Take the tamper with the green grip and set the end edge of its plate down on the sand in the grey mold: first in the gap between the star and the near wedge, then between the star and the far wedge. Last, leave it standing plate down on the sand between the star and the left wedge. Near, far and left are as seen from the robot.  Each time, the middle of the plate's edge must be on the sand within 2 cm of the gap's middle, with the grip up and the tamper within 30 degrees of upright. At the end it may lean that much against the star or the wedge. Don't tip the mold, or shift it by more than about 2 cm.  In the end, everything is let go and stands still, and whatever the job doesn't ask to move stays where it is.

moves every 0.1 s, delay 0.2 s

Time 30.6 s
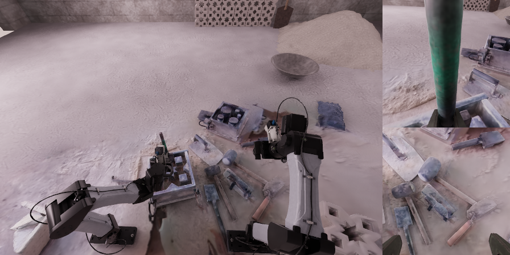C549 R573645341501588548600500498092 L463678359510518598599495491015

L494539491494500508490
L495539491494500508490
L494540490494500508490
L494540490494500509490
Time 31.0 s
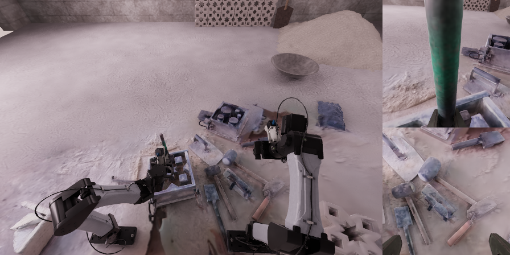C549 R573645341501588548600500498092 L463681359510518598599494491015

L494539489493500509490
L494533490495500507490
L495526490496500505490
L495523491497500504490
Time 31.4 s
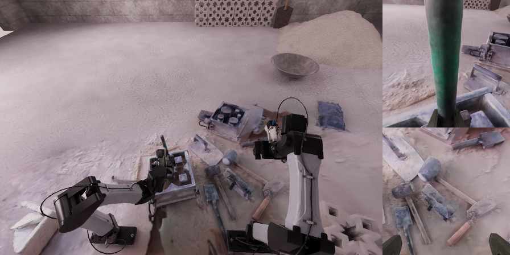C549 R573645341501588548600500498092 L464684360510518598599494491015

L496524491496500505490
L496525491496500506490
L497526491495501506490
L497526491495501506490
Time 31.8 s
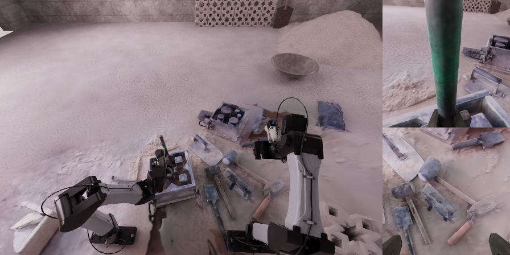C549 R573645341501588548600500498092 L463683360509516598599493492015

L497526490495501506490
L497526490495501506490
L497524491496501506490
L497517494497500505490
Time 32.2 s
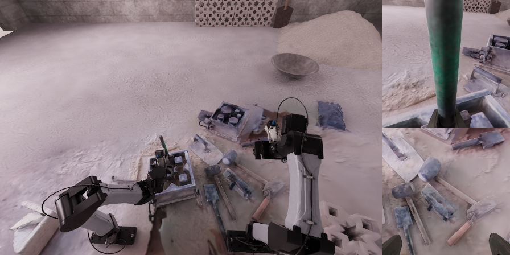C549 R573645341501588548600500498092 L463685359510518598599494491015

L498508498
L498506498
L498506498
L498505498
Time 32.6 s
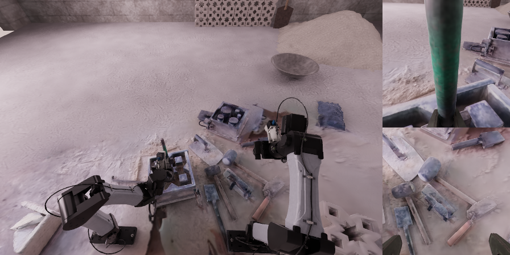C549 R573645341501588548600500498092 L463688358510519598600496491015

L498505499
L498505499
L498505499
L498504499
L498504499
L500484502503500496490
L501464504507499491490
L501449506508499491490
L501435507509499490490
L503426510509499489490
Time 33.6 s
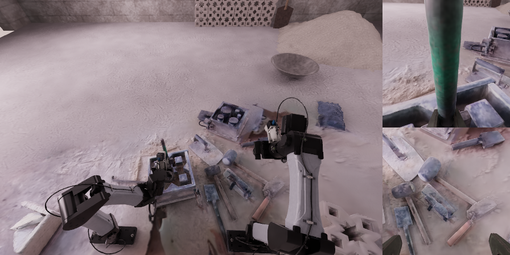C549 R573645341501588548600500498092 L462688357509520598600497491015

L506428512511499487490
L507422512512500486490
L504422511510500488490
L503420511509500490490
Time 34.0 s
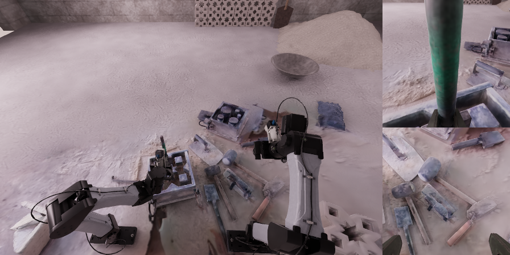C549 R573645341501588548600500498092 L462682357509521597600498491015

L503426511511500488490
L497426511511499488490
L489430510508498490490
L477438509507498492490
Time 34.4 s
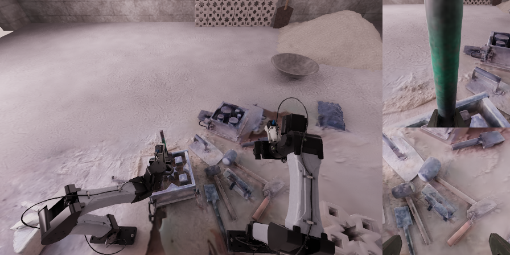C549 R573645341501588548600500498092 L463673358508521597600500491015

L470441507508499491490
L473442505509506490490
L479447501509513491490
L488457498508521492490
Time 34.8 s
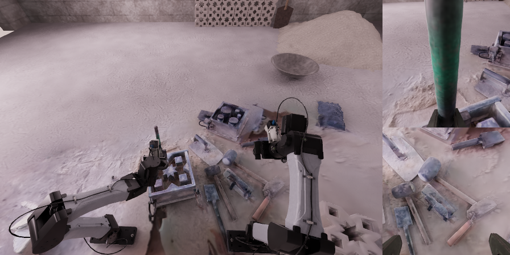C549 R573645341501588548600500498092 L455668360505524597600502495015

L495469495507526495490
L502476493506529496490
L508476491506532495490
L513473489506535494490
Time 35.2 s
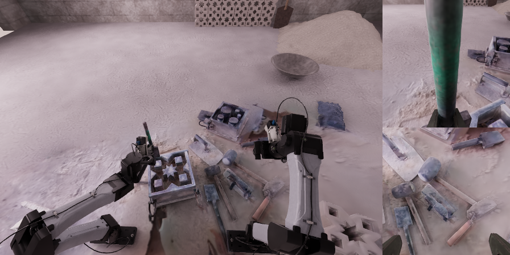C549 R573645341501588548600500498092 L445665361518524595598499481015

L516470487507536493490
L519468484508537493490
L522468480509538492490
L523468477510539492490
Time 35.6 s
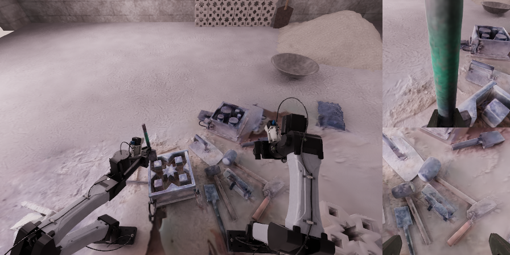C549 R573645341501588548600500498092 L442669360537529588593495463015

L524469475510540492490
L524469476510540492490
L523472477509539492490
L522471475510539492490
